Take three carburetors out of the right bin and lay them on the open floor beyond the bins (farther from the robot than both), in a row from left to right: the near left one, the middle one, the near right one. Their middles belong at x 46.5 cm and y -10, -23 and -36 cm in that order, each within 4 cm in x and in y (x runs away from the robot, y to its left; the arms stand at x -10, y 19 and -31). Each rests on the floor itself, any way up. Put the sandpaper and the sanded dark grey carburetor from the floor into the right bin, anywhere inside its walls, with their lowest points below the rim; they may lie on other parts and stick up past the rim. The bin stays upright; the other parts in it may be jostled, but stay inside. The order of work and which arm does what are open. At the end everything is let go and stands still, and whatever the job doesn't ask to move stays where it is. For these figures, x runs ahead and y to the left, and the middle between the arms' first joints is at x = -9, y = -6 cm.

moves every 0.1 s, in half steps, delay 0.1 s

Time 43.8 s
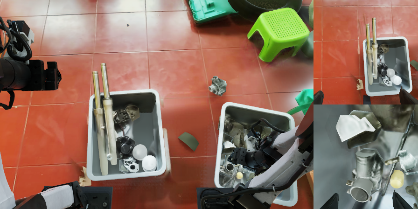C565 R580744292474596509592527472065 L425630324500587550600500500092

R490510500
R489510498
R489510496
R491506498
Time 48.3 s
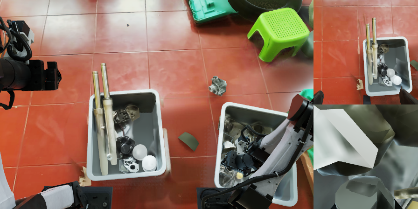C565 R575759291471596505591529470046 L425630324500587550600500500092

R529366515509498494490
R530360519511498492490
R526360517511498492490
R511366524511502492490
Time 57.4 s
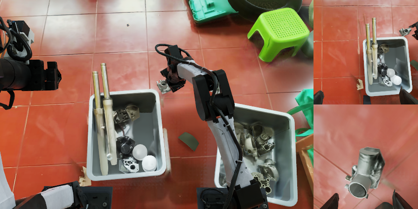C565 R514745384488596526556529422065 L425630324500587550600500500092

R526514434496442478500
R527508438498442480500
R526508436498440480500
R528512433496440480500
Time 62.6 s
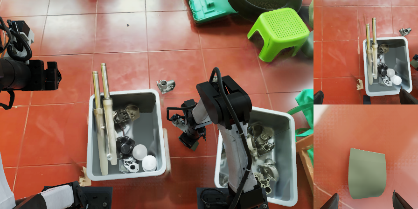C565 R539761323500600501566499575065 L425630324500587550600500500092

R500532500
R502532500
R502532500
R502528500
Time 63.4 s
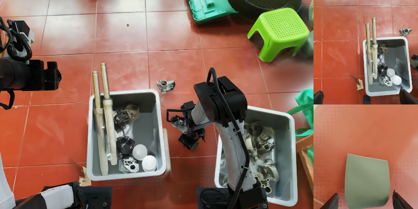C565 R539766323501600501566499575065 L425630324500587550600500500092

R502512498
R502506500
hold
hold
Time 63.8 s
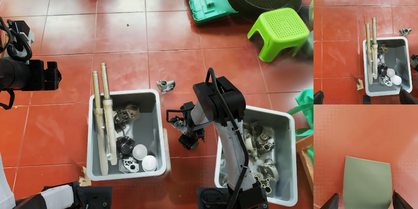C565 R539767323501600501566499575065 L425630324500587550600500500092

hold
hold
R502502498498502500495
R502500500498502500495
R502500500498502500494
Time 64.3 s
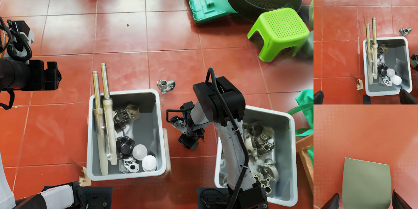C565 R539767324501600501566499575061 L425630324500587550600500500092

R502500500500500500494
R502500500500500500494
R501500496498500500494
R501500496498500500494
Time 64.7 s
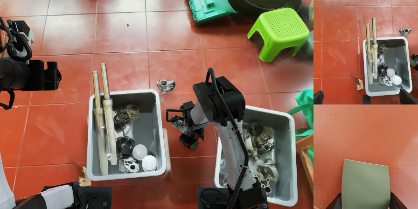C565 R539767324501600501566499575054 L425630324500587550600500500092

R500500498500500500494
R500500498500500500494
R502500498500500500495
R502500498500500500495
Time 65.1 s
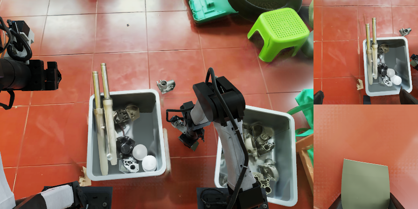C565 R539767324501600501566499575051 L425630324500587550600500500092

R502470498500500498507
R501442496
R503394504502504500500
R498356523509508502500
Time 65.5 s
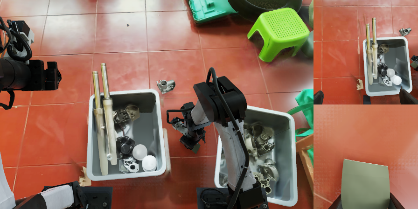C565 R540764320502600496566502575051 L425630324500587550600500500092

R507350533515524503500
R520362531515536503500
R534380520513548502500
R538386515511554502500
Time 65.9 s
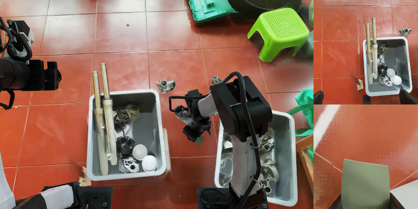C565 R541741323501600499574500567051 L425630324500587550600500500092

R536388515513556502500
R536390517513556502500
R536404517513558502500
R535414522513558502500
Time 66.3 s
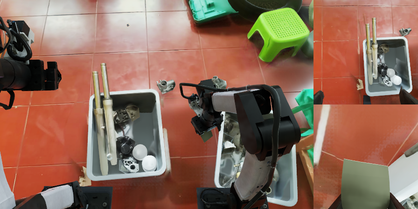C565 R549723322502600500591499541051 L425630324500587550600500500092

R532430528515558501500
R531440535518558500500
R533456532516558501500
R534464528516558501500
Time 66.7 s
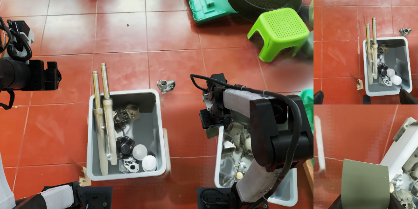C565 R553716323502600502599498517051 L425630324500587550600500500092

R534472528515558503500
R534474526515558503500
R535476524515558503500
R533478524517558503500
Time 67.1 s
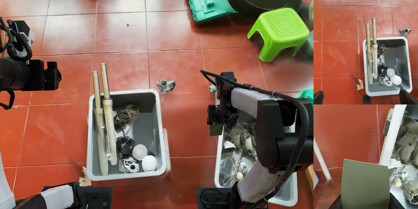C565 R558715323502600503599498488051 L425630324500587550600500500092

R533478524517558503500
R534480520515558503500
R536484515513558504500
R536484515513558504500
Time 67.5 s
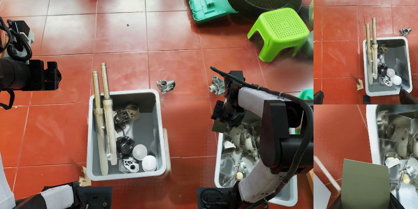C565 R564715326502600507590501457051 L425630324500587550600500500092

R535484514513558506500
R535484514513558506500
R535484512513558506500
R533486512513556506500
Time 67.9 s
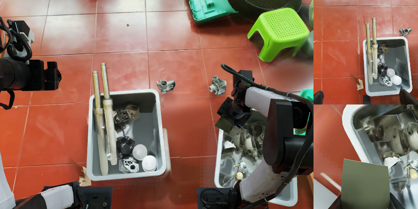C565 R569714327503600509574504433051 L425630324500587550600500500092

R531486512514556508500
R533486510514556508500
R532486508514558509500
R530488508512558510500
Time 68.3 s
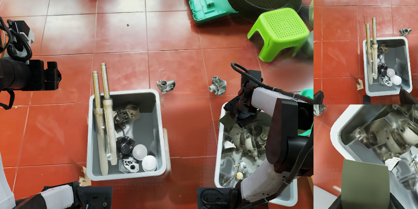C565 R573714329504599512555508417051 L425630324500587550600500500092

R530486508512558510500
R531486512514556509500
R531486514514556509500
R531488512512556510500
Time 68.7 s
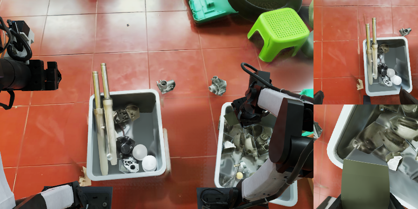C565 R578714329503599515529513405051 L425630324500587550600500500092

R531492512512556512500
R534496516514558511500
R532526516512554512500
R527556511508548511500
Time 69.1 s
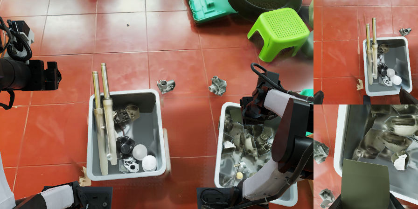C565 R584714333504598522496522402051 L425630324500587550600500500092

R514560497502536510500
R504570487498522509500
R500572492501514506500
R498586490499508504500
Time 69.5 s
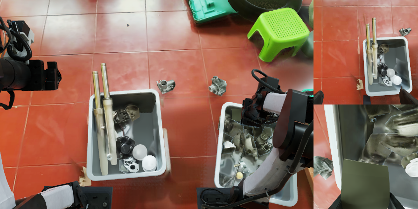C565 R586724334505597523483523404051 L425630324500587550600500500092

R497570482497504505500
R497568486
R498570492
R496580491
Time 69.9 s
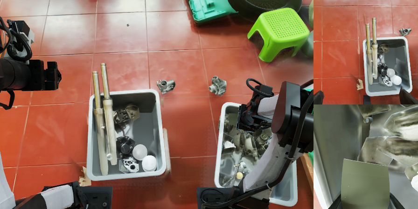C565 R586738335504597524480524405051 L425630324500587550600500500092

R495568485
R496554489
R499542494
R500538498
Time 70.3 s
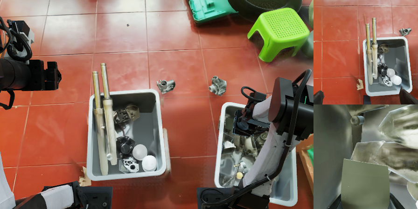C565 R585748333503598522480522405051 L425630324500587550600500500092

R500532500
R503524504
R504518509
R504516511
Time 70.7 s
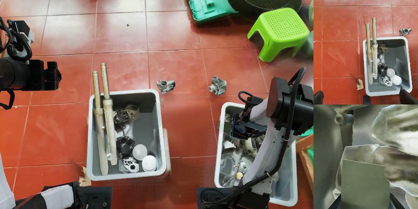C565 R585754332503598521480521404051 L425630324500587550600500500092

R505516507
R505516505
R505516505
R505512503
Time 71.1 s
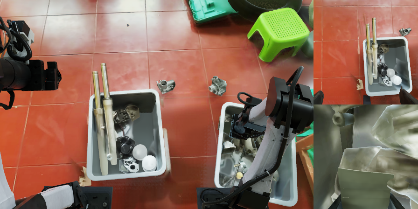C565 R585756332503597522480522405051 L425630324500587550600500500092

R502508502
R502504502
R502504502
R502504502
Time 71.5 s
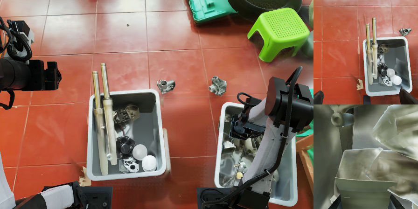C565 R585757333503597522480522405051 L425630324500587550600500500092

R502504502
R502502500
hold
hold
